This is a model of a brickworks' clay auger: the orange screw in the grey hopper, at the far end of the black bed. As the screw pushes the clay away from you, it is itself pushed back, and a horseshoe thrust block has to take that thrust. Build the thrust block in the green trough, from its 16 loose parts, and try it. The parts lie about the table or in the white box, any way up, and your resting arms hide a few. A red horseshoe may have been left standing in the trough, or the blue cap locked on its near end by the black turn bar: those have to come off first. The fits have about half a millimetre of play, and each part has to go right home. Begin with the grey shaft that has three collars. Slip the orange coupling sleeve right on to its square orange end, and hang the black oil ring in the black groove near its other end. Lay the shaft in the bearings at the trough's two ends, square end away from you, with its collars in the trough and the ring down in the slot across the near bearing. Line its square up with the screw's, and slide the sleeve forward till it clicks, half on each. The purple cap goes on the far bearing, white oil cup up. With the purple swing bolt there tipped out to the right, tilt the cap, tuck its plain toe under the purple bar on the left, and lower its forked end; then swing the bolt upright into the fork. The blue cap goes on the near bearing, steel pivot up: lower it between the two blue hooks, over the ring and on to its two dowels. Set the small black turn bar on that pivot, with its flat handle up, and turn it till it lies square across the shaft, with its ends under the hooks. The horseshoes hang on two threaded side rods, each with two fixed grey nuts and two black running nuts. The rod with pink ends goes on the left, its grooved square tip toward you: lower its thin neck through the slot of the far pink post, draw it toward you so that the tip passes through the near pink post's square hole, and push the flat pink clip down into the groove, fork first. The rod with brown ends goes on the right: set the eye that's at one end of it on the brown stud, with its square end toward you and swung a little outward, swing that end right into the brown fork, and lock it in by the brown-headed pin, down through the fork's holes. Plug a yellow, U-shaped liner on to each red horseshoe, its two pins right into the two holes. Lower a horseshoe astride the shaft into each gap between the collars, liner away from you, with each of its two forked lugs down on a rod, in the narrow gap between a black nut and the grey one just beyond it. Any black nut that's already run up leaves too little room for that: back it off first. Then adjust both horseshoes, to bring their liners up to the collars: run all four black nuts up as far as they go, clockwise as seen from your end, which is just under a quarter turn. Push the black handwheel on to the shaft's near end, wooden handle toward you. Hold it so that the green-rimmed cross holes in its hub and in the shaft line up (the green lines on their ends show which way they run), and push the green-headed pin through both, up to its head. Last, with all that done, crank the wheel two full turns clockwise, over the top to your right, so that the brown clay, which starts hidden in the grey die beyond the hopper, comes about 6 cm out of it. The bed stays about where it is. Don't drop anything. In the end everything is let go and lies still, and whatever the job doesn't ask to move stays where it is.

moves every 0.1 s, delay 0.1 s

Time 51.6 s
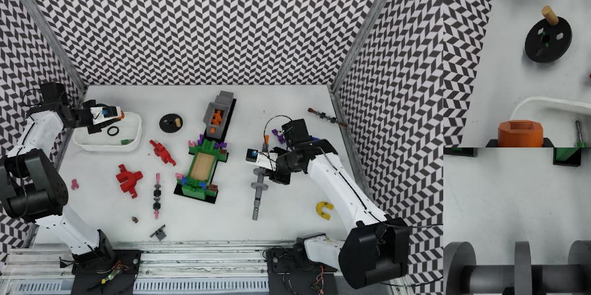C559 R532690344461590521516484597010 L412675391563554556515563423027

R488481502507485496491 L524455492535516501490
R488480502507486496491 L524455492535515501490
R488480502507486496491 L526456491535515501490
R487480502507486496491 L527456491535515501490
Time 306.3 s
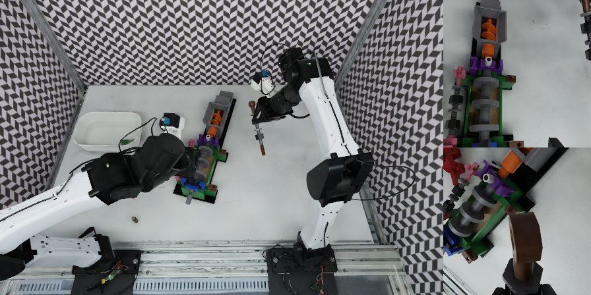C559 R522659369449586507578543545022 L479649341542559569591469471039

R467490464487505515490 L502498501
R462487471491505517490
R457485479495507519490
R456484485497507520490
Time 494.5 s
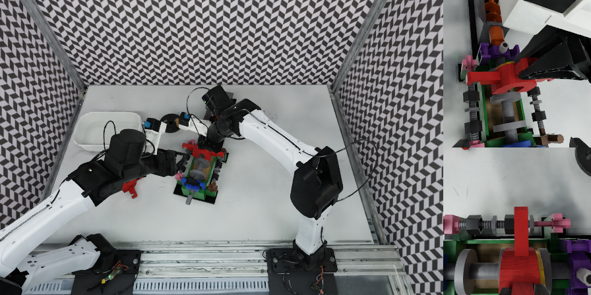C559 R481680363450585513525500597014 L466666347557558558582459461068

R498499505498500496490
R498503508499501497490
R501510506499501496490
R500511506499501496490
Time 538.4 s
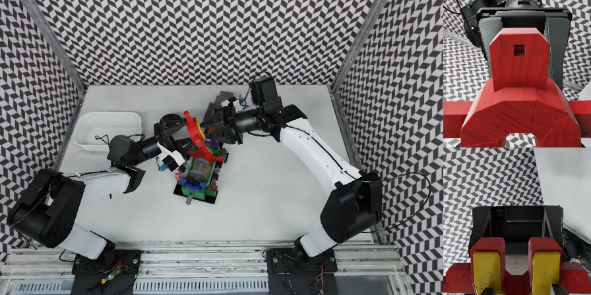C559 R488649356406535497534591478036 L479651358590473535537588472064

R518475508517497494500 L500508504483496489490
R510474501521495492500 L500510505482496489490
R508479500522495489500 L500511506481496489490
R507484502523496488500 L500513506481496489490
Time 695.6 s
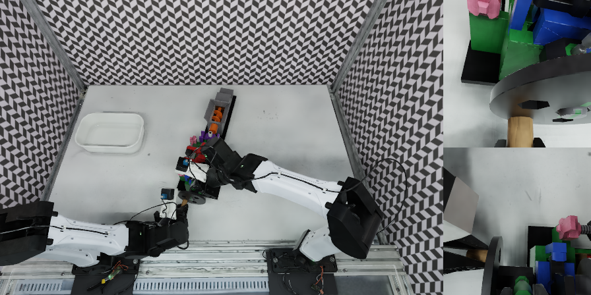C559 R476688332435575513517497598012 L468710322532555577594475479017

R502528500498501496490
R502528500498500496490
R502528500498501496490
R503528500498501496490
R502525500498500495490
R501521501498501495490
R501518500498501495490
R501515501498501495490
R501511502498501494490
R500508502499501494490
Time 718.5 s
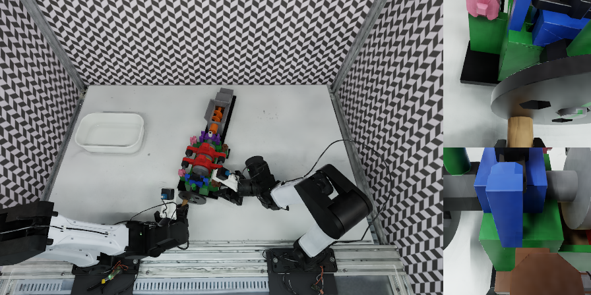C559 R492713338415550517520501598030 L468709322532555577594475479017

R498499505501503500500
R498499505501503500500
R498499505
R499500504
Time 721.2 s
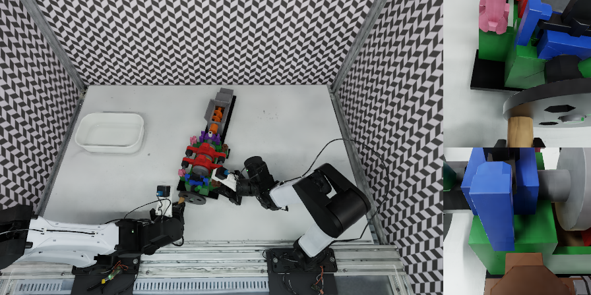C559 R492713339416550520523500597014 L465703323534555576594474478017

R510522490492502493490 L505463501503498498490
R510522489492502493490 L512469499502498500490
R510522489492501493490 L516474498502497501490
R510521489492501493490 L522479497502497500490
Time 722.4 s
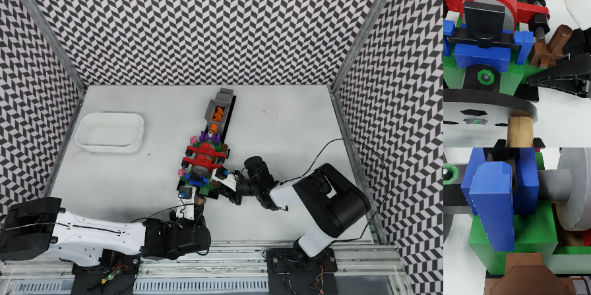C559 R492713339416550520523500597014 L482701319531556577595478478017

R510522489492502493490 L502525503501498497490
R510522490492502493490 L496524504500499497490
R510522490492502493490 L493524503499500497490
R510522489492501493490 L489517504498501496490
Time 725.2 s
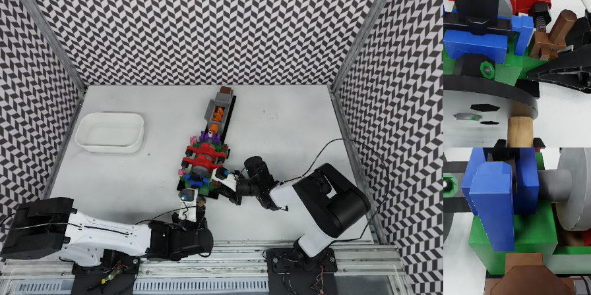C559 R492713339416550520523500597014 L483704319531555578595478478017

R510522489492502493490 L494525504499499497490
R510522489492501493490 L490518505498500496490
R510521489492501493490 L487513505498501495490
R510522489492501493490 L482508506498501495490
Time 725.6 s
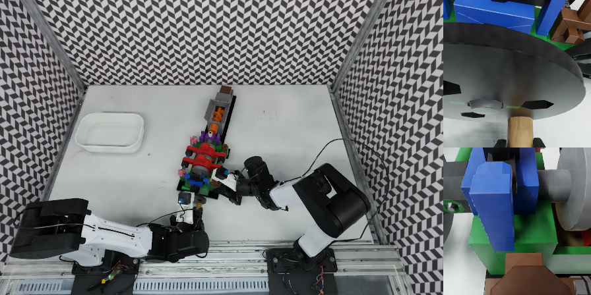C559 R492713339416550520523500597014 L478711320532554578594475478017

R510522489492502493490 L478505506498501496490
R510522490492502493490 L484502505
R510522489492502493490 L484499505500500501490
R510522489492501493490 L484497505
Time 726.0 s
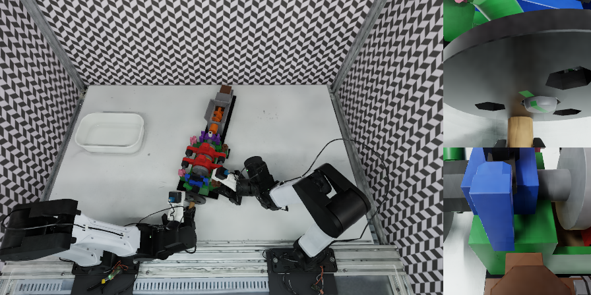C559 R492713339416550520523500597014 L474712321535554577593473477017

R510521489492501493490 L480497505500499503490
R510522489492501493490 L482496505500499503490
R510522489492502493490 L486495504500499503490
R510522489492502493490 L489494504
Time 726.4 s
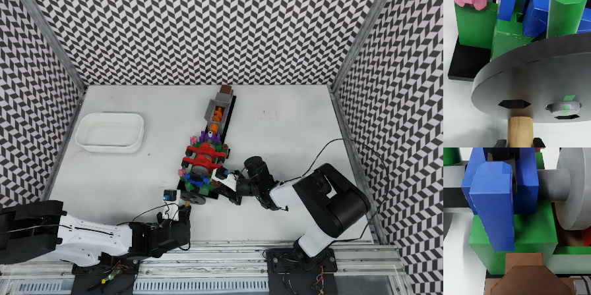C559 R492713339416550520523500597014 L470711322534555576594473477017

R510522490492502493490 L490493503
R510522489492501493490 L490491503
R510521489492501493490 L492493503
R510522489492501493490 L494493503
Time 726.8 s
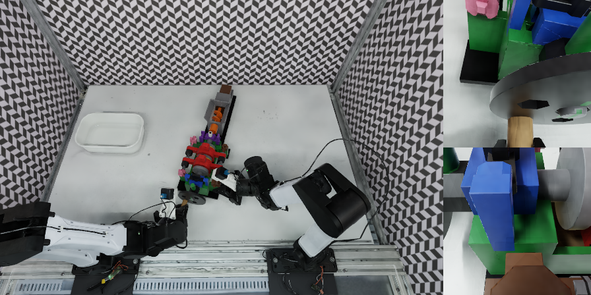C559 R492713339416550520523500597014 L468709322534556576594474478017

R510522490492502493490 L496493502
R510522490492502493490 L497493502
R510522490492502493490 L497494502
R510522489492502493490 L498495502
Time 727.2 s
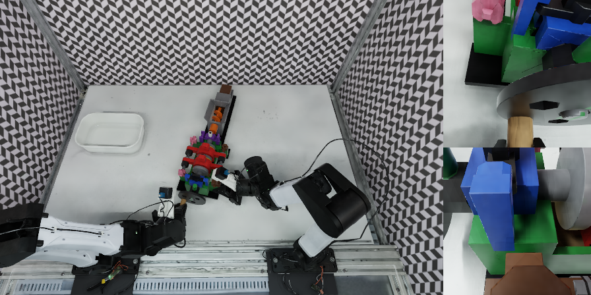C559 R492713339416550520523500597014 L467708322534556576594474478017

R510522489492501493490 L498496502
R510522489492501493490 L498496502
R510522489492501493490 L499495502
R510522489492502493490 L499496501
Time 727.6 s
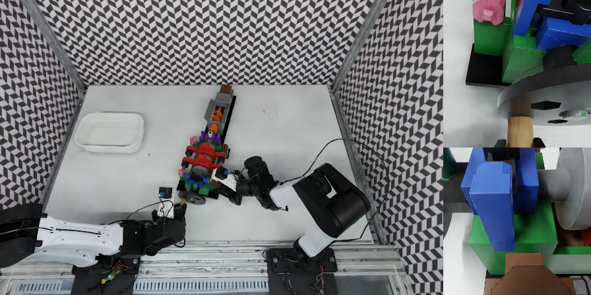C559 R492713339416550520523500597014 L467708323533556576594475477017

R510522490492502493490 L499497501
R510522490492502493490 L500497501
R510522489492501493490 L500498501
R510521489492501493490 L500498501
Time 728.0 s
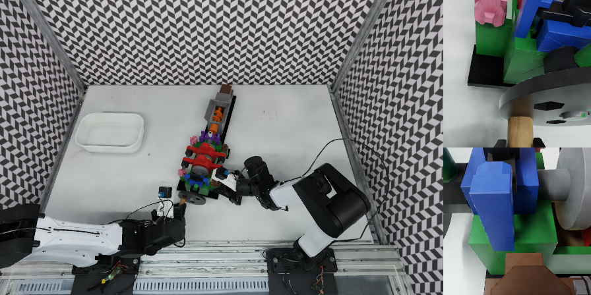C559 R492713339416550520523500597014 L467707323533556576594475478017

R510522489492501493490 L500498501
R510522489492502493490 L500498501
R510522490492502493490 L500498501
R510522490492502493490
R510522489492501493490
R510522489492501493490
R510522489492502493490
R510522489492502493490
R508517491493501494490 L500499501501500500540
R506514493495501496490 L500499501501500500540
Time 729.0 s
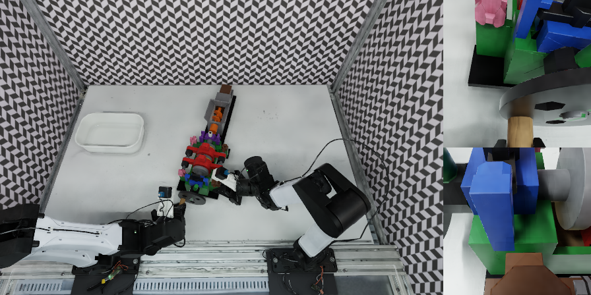C559 R492713339416550520523500597014 L466707323532555577594476478040

R505511494496500497490 L500500500500500501529
R505511494496501497490 L502502498
R504509495497500497490 L502502498
R503506496498500498490 L501504497
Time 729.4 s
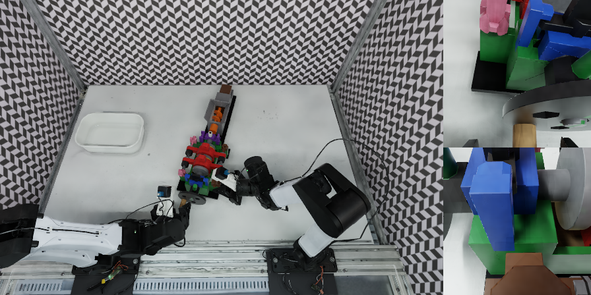C559 R492713339416550520523500597014 L466706323532554578595475479055

R501504498499500499490 L500504497
R500501499500500500490 L501504497
L501504498
L501503498
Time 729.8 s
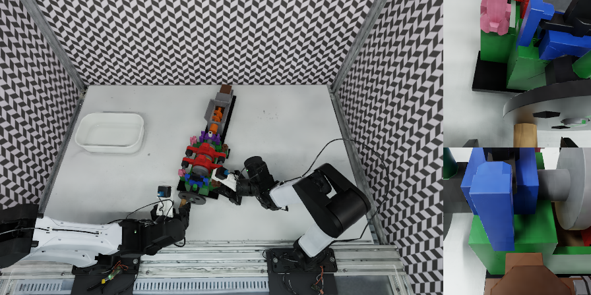C559 R492713339416550520523500597014 L466706323531555577595476479055

L501503498
L501502499
hold
hold
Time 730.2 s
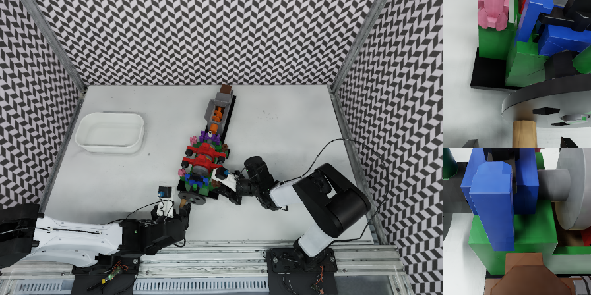C559 R492713339416550520523500597014 L466707323532556577595476478055

hold
hold
L498490492501499498500
L496480485502499496500
L492475479502498496500
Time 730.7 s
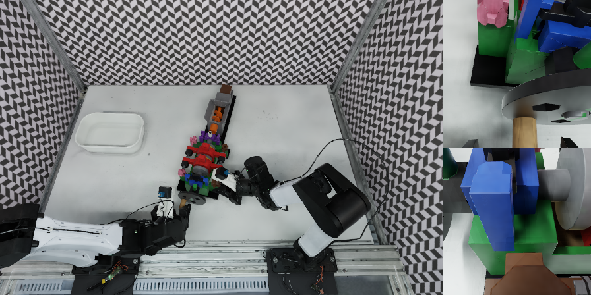C559 R492713339416550520523500597014 L467704319535556575593474476055

L486474481503496497500
L479471489504497503500
L475465496505499506500
L475455510507502508500
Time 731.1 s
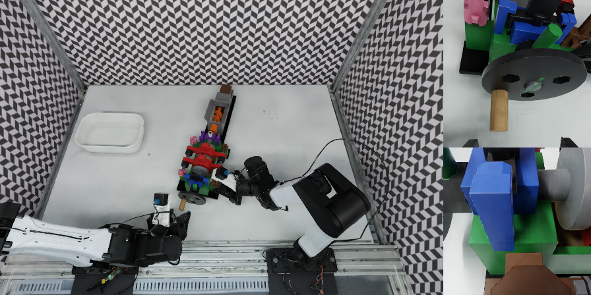C559 R492713339416550520523500597014 L466696314538554575592471474055

L477452518507506510500
L482458527509509512500
L489465530510513514500
L495476529511517515500
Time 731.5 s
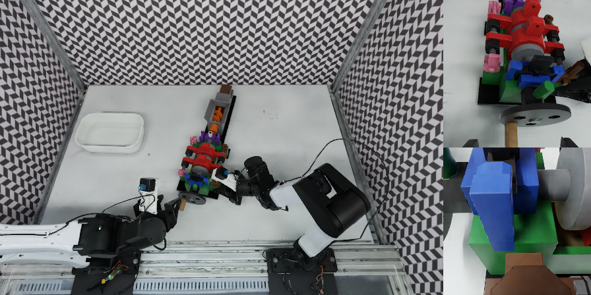C559 R492713339416550520523500597014 L460680322537550578593476471055

L502480526510519513500
L507482520509519510500
L510488515508519508500
L510492511507517506500
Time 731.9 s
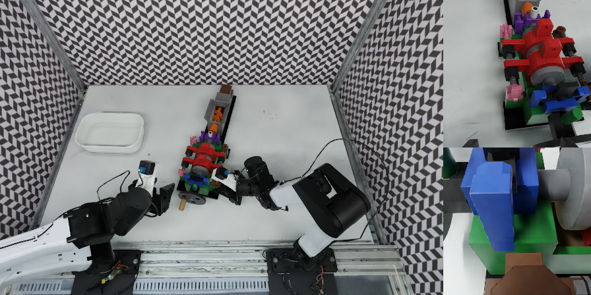C559 R492713339416550520523500597014 L457678332539552576591492459055

L509495510506515504500
L508498508505512503500
L507501506504511502500
L506503505504509502500
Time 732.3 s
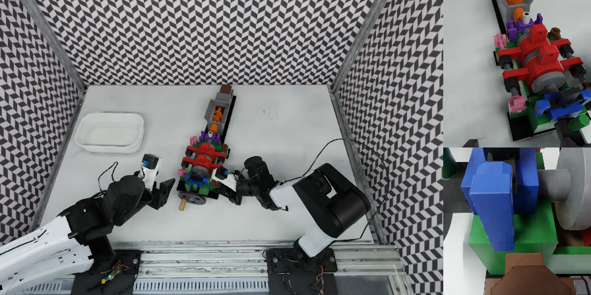C559 R492713339416550520523500597014 L457677334544551574587496451055

L504505506504508502500
L504504506504507502500
L504503506503507502500
L505501503503506501500
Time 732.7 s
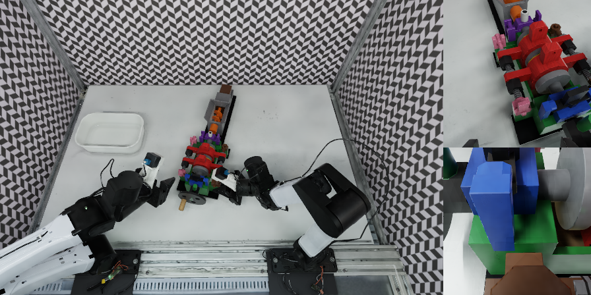C559 R492713339416550520523500597014 L457679337545552573585500447055

L505500501503504499500
L505498500503503498500
L504498500502502498500
L503499500502502498500
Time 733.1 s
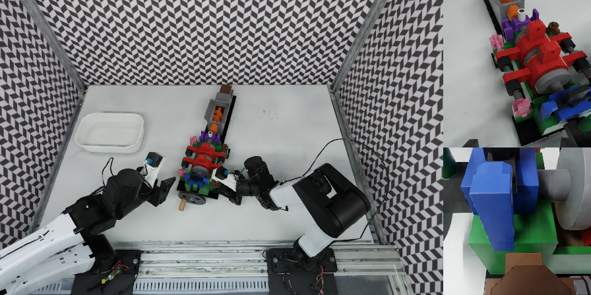C559 R492713339416550520523500597014 L457679337546552572584501446055

L503499500502502498500
L502499500
L501497501
L500496501
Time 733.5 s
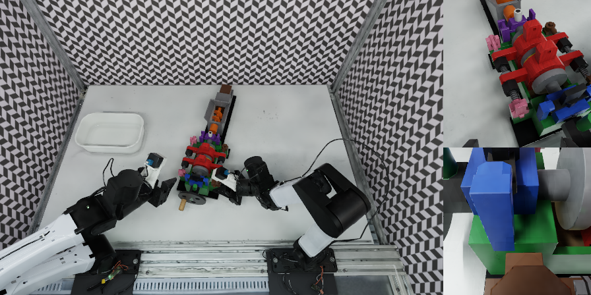C559 R492713339416550520523500597014 L458679337548551572583501444055

L500498501
hold
hold
hold
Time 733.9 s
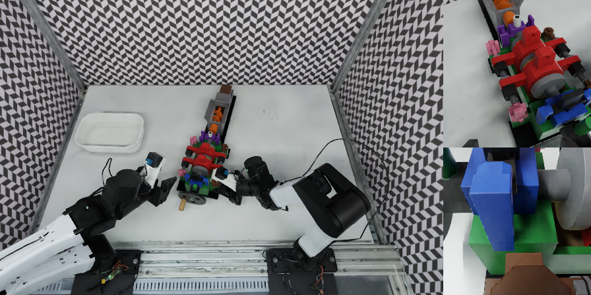C559 R492713339416550520523500597014 L458678337548550572583501444055

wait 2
R498501494499498501490
R497501490497496501490
R496501485496494502490
R495501481495492502490
R493502477494491502490
R492502474494491503490
R491502473494491502490
R491501472494491502490
R491502471494491503490
R491502470494491503490
R491501469494491503490
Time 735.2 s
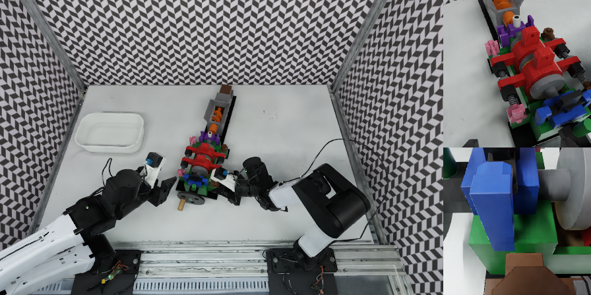C559 R491713339416550521524500597014 L458678337548550572583501444055

R491501468494490503490
R491501468494490503490
R491501468494490503490
R491501467494490502490
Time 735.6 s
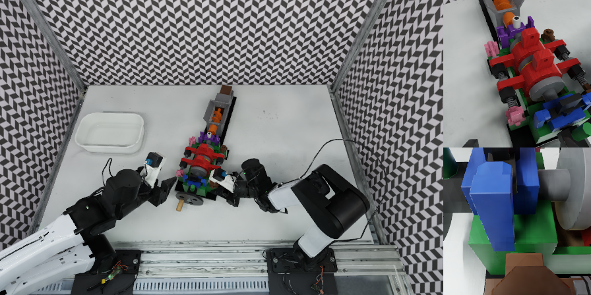C559 R490713338416550522525500597014 L458679337548550572583501444055

R492501467494490502490
R493501467494489502490
R494501468494489503490
R494501469494489503490
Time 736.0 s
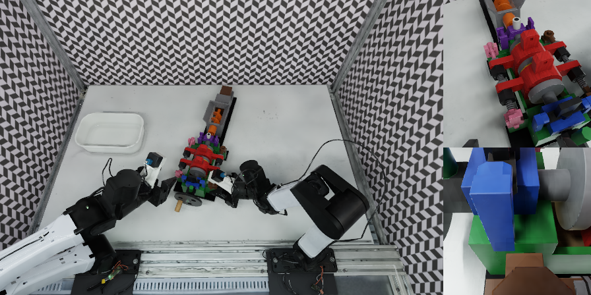C559 R489713337416550522526500597014 L458679337548550572583501444055

R495501469494489503490
R495501469494489503490
R495501469494489503490
R495501469494489503490
R495501469494489503490
R495501468494489503490
R495502467494489503490
R495501466494489503490
R496501465494489502490
R496501465494488502490
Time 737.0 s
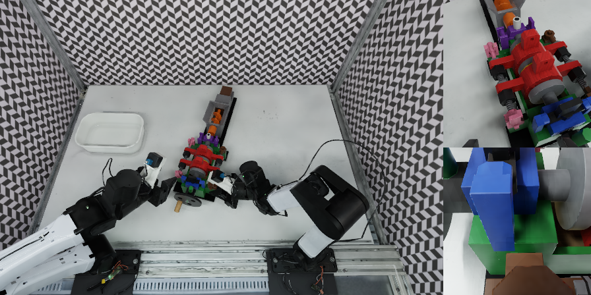C559 R489713337416550523526500597014 L458679337548550572583501444055

R497501465494488502490
R497502464494488502490
R497501464494488503490
R498502464494488503490
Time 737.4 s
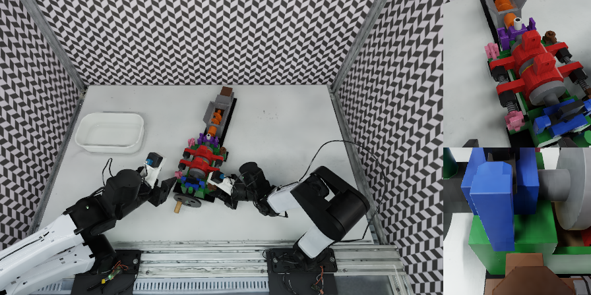C559 R489713336417550523526500596014 L458679337548550572583501444055

R498502466494488503490
R497502466494488502490
R497502467494488502490
R497502467494488502490
R497501467494488502490
R497502467494488502490
R497502467494488502490
R498501473495490502490
R498501478496492502490
R498501478496492502490
R498501482497493501490
R498500485497494501490
R499500488498495501490
R499500491499496501490
R499500494499498501490
R499500497500499500490
R499500498
R499500498
R499500498
R499499498
R499499498
R499499498
R499499498
R499499498
R499500498
R499499498500499500517
R499500498500499500517
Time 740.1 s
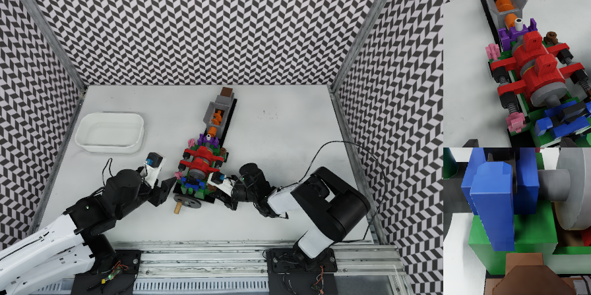C559 R489713335416550523526500597022 L458679337548550572583501444055

R499499498500499500514
hold
hold
hold
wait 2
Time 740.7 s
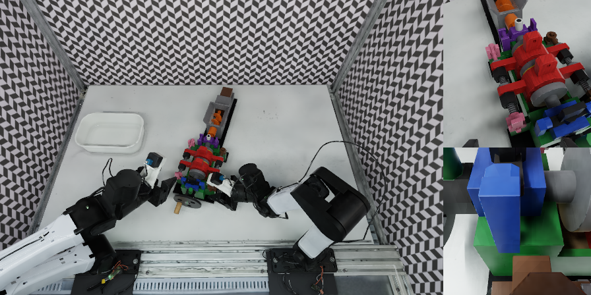C559 R488713335416550522526500597029 L458679337548550572583501444055

hold
hold
hold
hold
